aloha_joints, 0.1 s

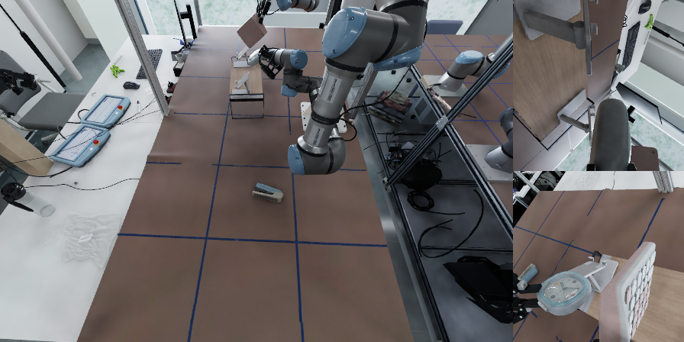R joints 64 -84 132 -56 141 53, 405 -283 432, 22 63 -75, 46 -74 -49, 23. L joints -17 -123 -113 -141 -74 -145, 384 -58 361, 52 -76 -38, 64 6 76, 31. Camera 371 1116 1007, 2 -56 -83, -100 -4 0
[-0.297, -2.148, -1.976, -2.466, -1.288, -2.525, 0.35, 1.122, -1.466, 2.298, -0.982, 2.468, 0.927, 0.26]

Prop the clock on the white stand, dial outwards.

[-0.340, -2.153, -2.002, -2.412, -1.359, -2.606, 0.01, 1.183, -1.298, 2.350, -1.570, 2.561, 0.409, 0.00]
